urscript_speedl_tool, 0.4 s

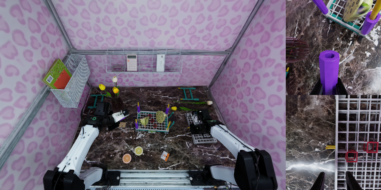R 341 818 355, -2 94 33, 100 0 6, 31. L -166 709 375, 30 83 47, 44 32 -84, 19. Camera 886, -1 77 63, 100 1 0

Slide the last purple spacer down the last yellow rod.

speedl(in_tool([0.000, 0.000, 0.000, 0.00, 0.00, 0.00]), a=5) # right
rq_move(173) # right
speedl(in_tool([0.108, -0.026, 0.030, 0.11, 0.31, -0.03]), a=5) # left
rq_move(255) # left
